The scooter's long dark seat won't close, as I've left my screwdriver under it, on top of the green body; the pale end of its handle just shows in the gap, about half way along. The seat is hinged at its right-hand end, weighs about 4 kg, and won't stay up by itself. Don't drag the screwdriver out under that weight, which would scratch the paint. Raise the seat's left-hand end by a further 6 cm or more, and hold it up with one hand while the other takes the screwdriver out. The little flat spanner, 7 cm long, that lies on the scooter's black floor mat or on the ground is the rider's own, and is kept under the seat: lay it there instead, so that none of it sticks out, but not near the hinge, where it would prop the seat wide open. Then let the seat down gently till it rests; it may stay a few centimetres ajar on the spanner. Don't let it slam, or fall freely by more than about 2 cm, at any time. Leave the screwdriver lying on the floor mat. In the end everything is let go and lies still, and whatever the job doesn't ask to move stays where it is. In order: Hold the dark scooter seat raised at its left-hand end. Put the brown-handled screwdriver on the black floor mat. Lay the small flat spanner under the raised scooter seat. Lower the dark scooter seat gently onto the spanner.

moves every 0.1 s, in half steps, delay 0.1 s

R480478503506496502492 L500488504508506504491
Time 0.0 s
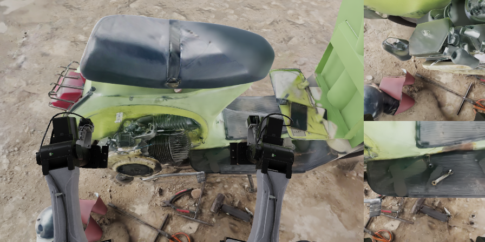C555 R561682348501587550600499500092 L434687345502590544600498500092

R458456503512492503492 L499476508513514511491
R441436506518490505495 L497466510521520515495
R434426506522490505491 L497456512527524518491
R434430504520492507491 L499448512531526520491
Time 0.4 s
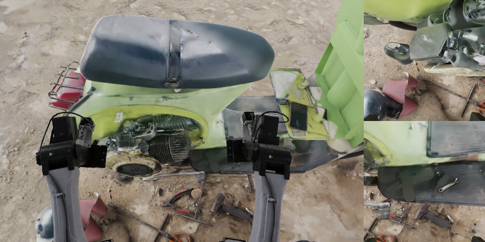C555 R554674350496582558600500507080 L434685347501588548600502494079

R438436502518492507495 L501446510531526520500
R442436504518492507490 L501448512531528520491
R441436508520494507490 L501450514531528520491
R441438510520494507495 L501450516531528518495
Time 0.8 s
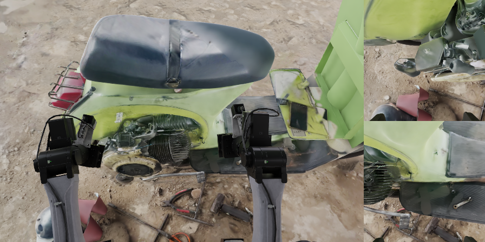C555 R543665351488575565599502515066 L433680348498581558598513485066

R441436516522492507489 L503452516533530518491
R442432524526492508489 L505452516533530518491
R442428530530492508494 L507452516533530518495
R438426536535490510490 L509448519535532518491
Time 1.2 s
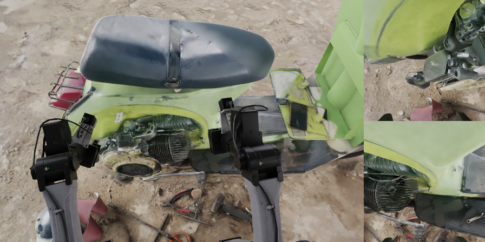C555 R532658353481569570597504524056 L432675350499574567594523476058

R437422542539490510490 L509446521535534520491
R445426543537492510494 L509450519533532518495
R443426551541490513500 L511448521535534520491
R438426556543488513500 L511446521537534522491
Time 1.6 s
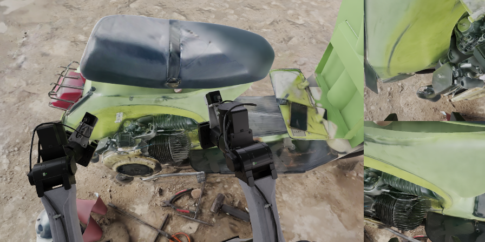C555 R523651357472558577595503532046 L432671353502566575589534468045

R447434549539488512500 L511450517535530520495
R444440557541486513500 L513446517537534520491
R438444564543482513500 L513442519541536523491
R447452551538482508500 L513450515535530518495
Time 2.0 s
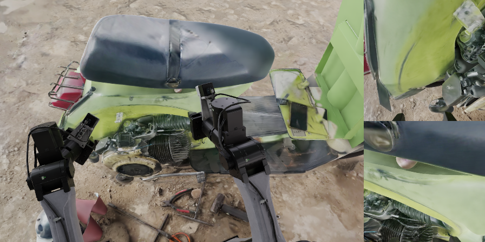C555 R516646365466545583593503536046 L431667355506556582581545463032

R458452529530486508500 L515448517537534522491
R473456514522488505500 L517442519541538525491
R478466505516490505500 L513440523546540529487
R482474503512492503500 L517438523548544529491
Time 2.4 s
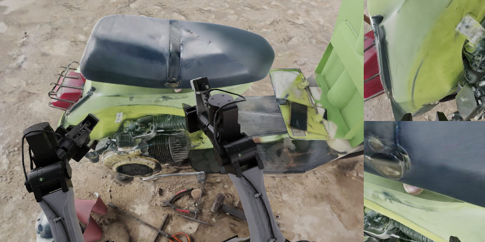C555 R513644369463537585592501539046 L430664359512546588572557460019

R482478503512492503500 L519438523550544531489
R486482501510494503500 L521436521550546533493
R490490501506496502500 L521442523550546533489
R494496500 L519446523548546533493
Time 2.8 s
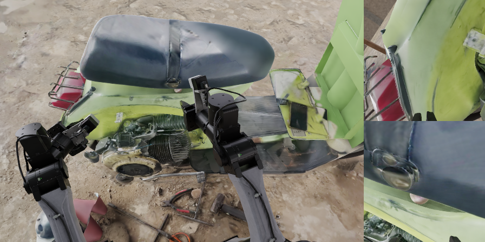C555 R511641369460533586591500542046 L431658363523530593556573462000

L516456527546546531500
L514460529544544531500
R502504500 L514464527546544531500
R502504500 L515464523546544533500
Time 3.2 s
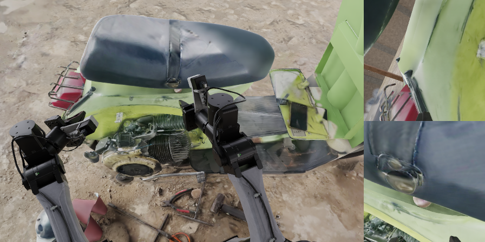C555 R511640369460532586591500543046 L431654369537516591540586468000

R502504500 L515468521546544533500
L515470521546544533500
L513478511535532524500
L511482509531530524500
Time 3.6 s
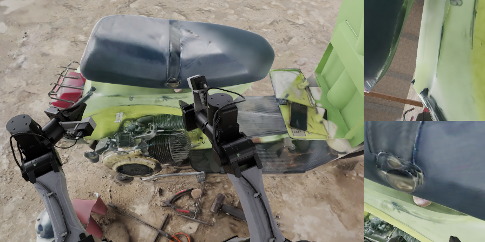C555 R510641369460532586590501543046 L431651374552505585524595480000

L510482507529528522500
L507486508529526522500
L503486510527524520500
L506484506527524520500
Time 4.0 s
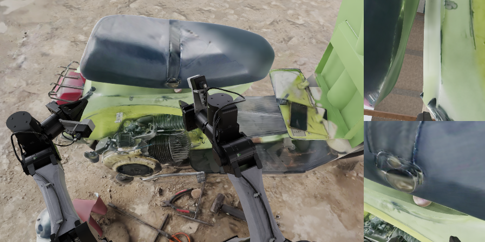C555 R510641369460532586590501543046 L432650377561500579514598489000

L505484508527524520500
L504484506523520517500
L504484500515514511500
L506478494510510507500
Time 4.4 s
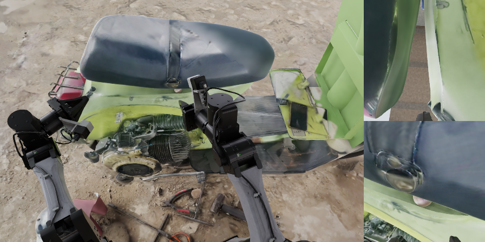C555 R510641369460532586590501543046 L432651379568497574506600499000

L505478490506506504500
L502482494
L500486496
L500486496
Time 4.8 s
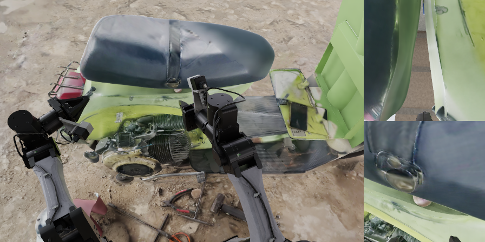C555 R510641369460532586590501543046 L433649378570496572504600501000

L498490498
L498496500
L496502502
L496504502
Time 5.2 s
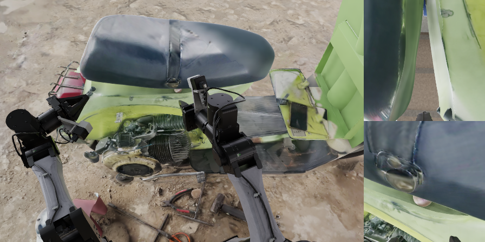C555 R510641369460532586590501543046 L433648378570496571503600502000

L498504502
hold
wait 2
L515498517500506498500
L530496532502512496500
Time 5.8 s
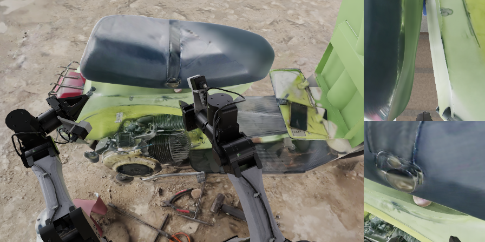C555 R510641369460532586590501543046 L433648378570496571504600501000

L541492545504516496500
L551488545506518496500
L540482531508512499500
L535478524508508499500
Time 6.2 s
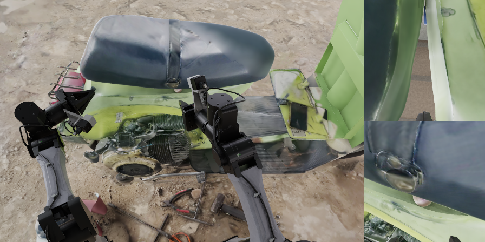C555 R510641369460532586590501543046 L438649385576495565507600500000

L531478522508506499500
L531478524508506499500
L525484524506504498500
L525478524506500498500
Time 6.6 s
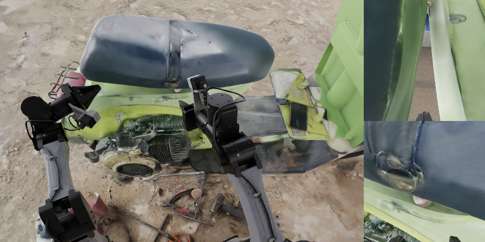C555 R510641369460532586590501543046 L442647388579494561507600501000

L527468524506498498500
L523472519
L513486517
L503502516500494496500
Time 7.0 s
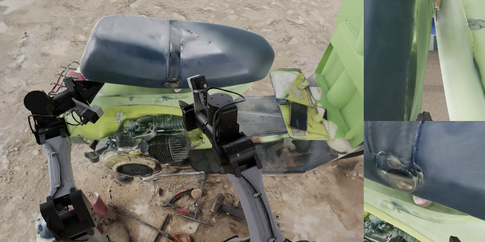C555 R510641369460532586590501543046 L445642389580492559506600504000

L501506516500494498500
L503506514
L503506514
L503504512
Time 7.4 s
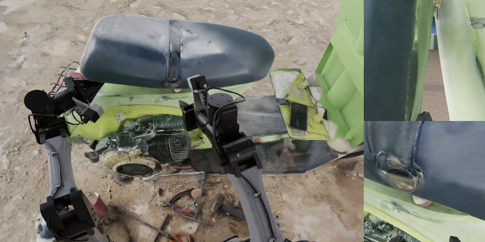C555 R510641369460532586590501543046 L445642390579492560507600504000

L501504508
L500504506
hold
hold
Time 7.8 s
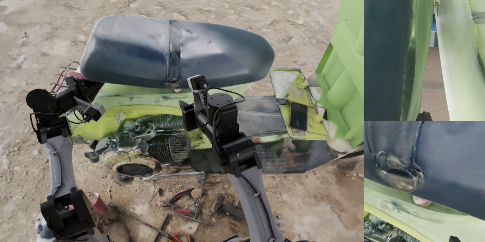C555 R510641369460532586590501543046 L445642391578492562507600504000

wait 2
L500484498
L500468498
L500468498
L502474494
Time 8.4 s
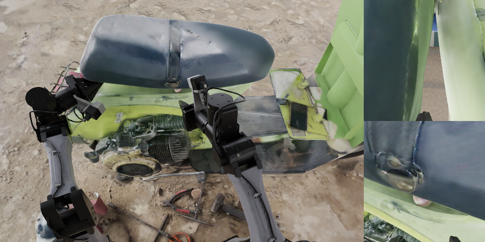C555 R511641369460532586590501543046 L445641392578492562507600503000

L502484494
L502484494
L502484494
L502484494
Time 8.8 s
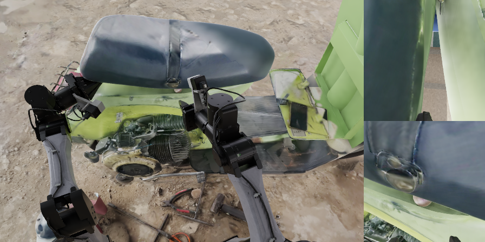C555 R511641369460532586590501543046 L445641392578493562508600502000

L502484494
L502484494
L502484494
L502484494
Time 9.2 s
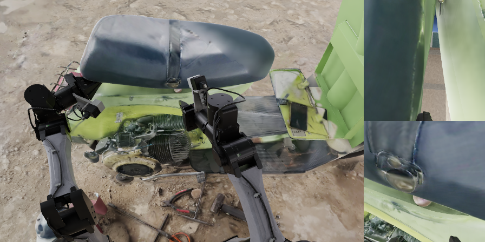C555 R511641369460532586590501543046 L445641392579493561508600501000

L502484494
L502486494
L500486494
L500486494
L502486494
L502486494
L502486494
L500488494
L500488494
L500488494
L500488494
L502488494
L500488494
L500488494
L500488494
L502488494
L502490494
L500490494
L500490496
L502490494
L502490496
L500490496
L500490496
L500492496
L502492496
L500492496
L500492496
L500492496
L502492496
L502492496
L500490496
L502486496502500498500
L502476496502500496500
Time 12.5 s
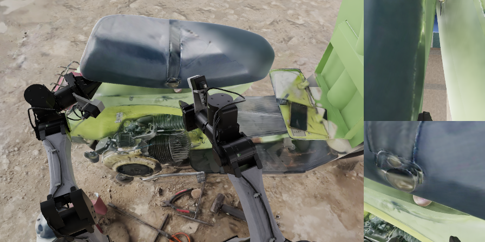C555 R511641369460532586590501543046 L445640392579493561508600501000

L502466496504498494500
L502454496506496494500
L502442496510496493500
L502428496515494491500
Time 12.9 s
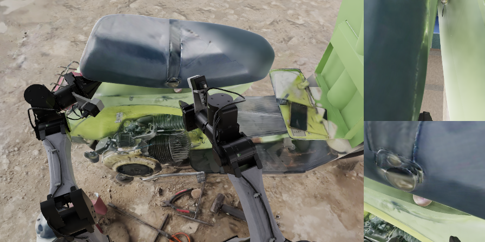C555 R511641369460532586590501543046 L445639392579492561511599498000

L504414496519490487500
L504402498519488483500
L504392498519486479500
L506384498518484473500
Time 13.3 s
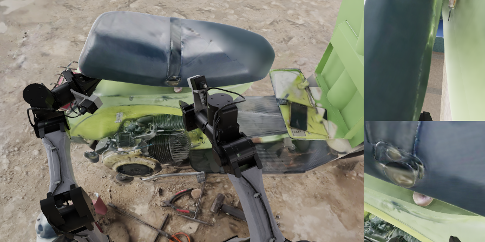C555 R511641369460532586590501543046 L445635392580490559515599495000

L508382499516482467500
L508378499518482463500
L510372499520482461500
L512366501523482457500
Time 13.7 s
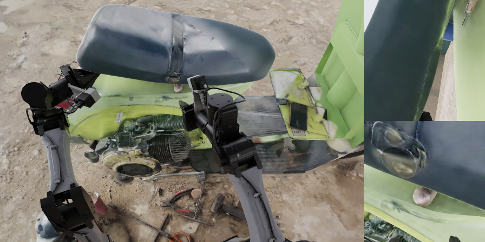C555 R511641369460532586590501543046 L446630391580486559524597490000

L514364501523482455500
L514364501521482451500
L516364501521482449500
L518364501521484445500
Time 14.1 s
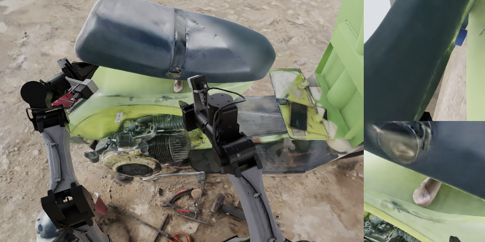C555 R511641369460532586590501543046 L447622391578480559534593487000

L518366503522484443500
L520368503522486441500
L520372503522488441500
L520378503520490439500
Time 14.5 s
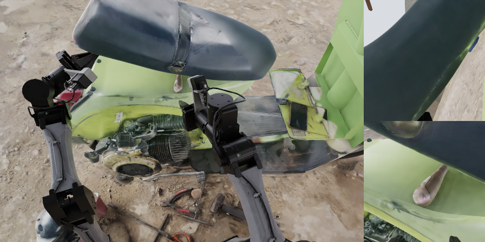C555 R511641369460532586590501543046 L449611391574469559547587487000

L520384503518492439500
L518390505518494439500
L518396505516496439500
L518402505516496437500
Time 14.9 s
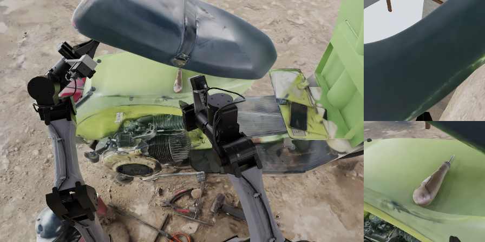C555 R511641369460532586590501543046 L453600392569456557560579488000

L516406505514496437500
L516410505516498433500
L514416507516498431500
L510428507516494435500
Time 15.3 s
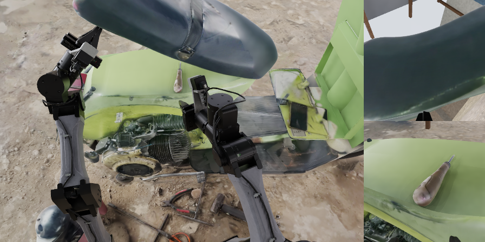C555 R511641369460532586590501543046 L457590392560440554575565489000

L504440506516492443500
L496458508511490457500
L492472507508490468500
L488482507506490474500
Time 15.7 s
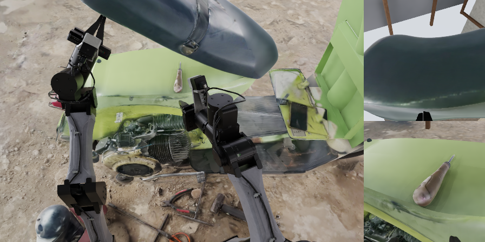C555 R511641369460532586590501543046 L460584392549429551584553491000

L486484507505490478500
L486486507505490478500
L486486507505490480500
L486488507505490482500
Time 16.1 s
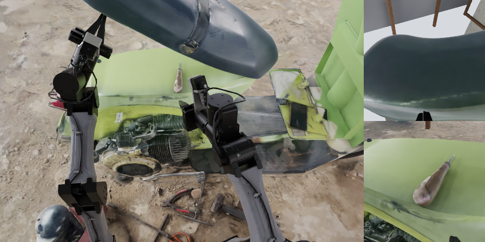C555 R511641369460532586590501543046 L460583392547428550586550492000

L484490507503490486500
L482494507503490488500
L482496507501492492500
L482498507500492494500
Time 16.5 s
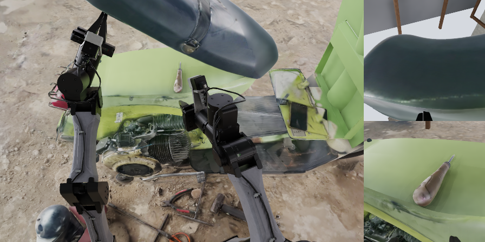C555 R511641369460532586590501543046 L461582392543425550588546493000

L482498507500492496500
L484500507498494496500
L486500505
L498504502
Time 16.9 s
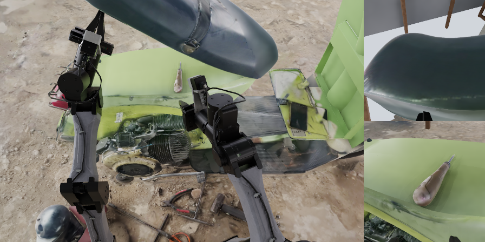C555 R511641369460532586590501543046 L456581393535422551591540499000

L516510501497506510500
L526510500497508514500
L528510500497510514500
L526510500497508514500
R491500509500512496500 L526510500497508514500
R485500521500526494500 L526510500497508514500
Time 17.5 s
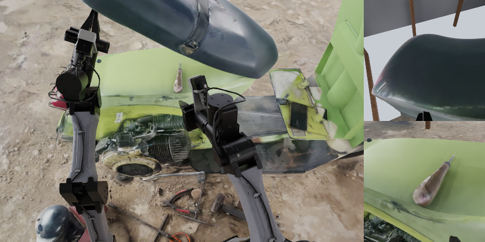C555 R510641369460532586591500542046 L455581393534421552592539500000

R478498531501538492500 L526510500497508512500
R483498545502548492500 L526508500497508512500
R493504552501556490500 L526508500497508510500
R499504550501560490500 L522508499497508510500
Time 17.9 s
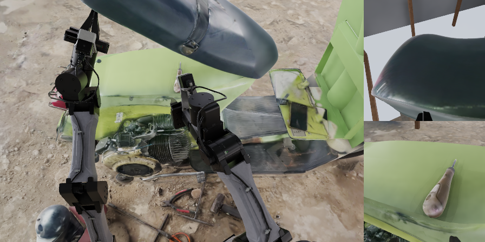C555 R504641373474533591595495529046 L455581393534422552592540500000

R501500546502558492500 L522508499498508508500
R505504542502554492500 L524508500498508508500
R511510541501546492500 L524506500498508508500
R512514539500536494500 L524506500498508508500
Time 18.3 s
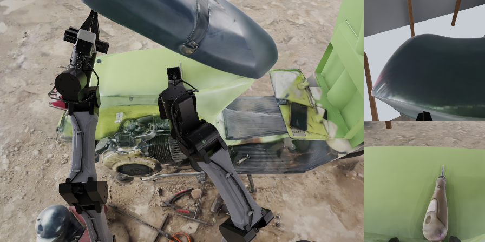C555 R501640379495532595599492508046 L455581393535422552591541500000

R512518539500526494500 L524506500498508508500
R510520537500518496500 L524506500498508508500
R508518539500512498500 L524506500498508508500
R503514540500510500500 L524506500498508508500
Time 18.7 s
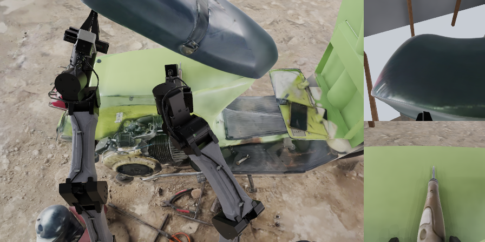C555 R501642382503533594599489501046 L455581393535422552591541500000

R505512542502508500500 L524506500498508508500
R502508534502506500500 L524506500498508508500
R500504524504504500500 L524506500498508508500
R497502520504504502494 L524506500498508508500
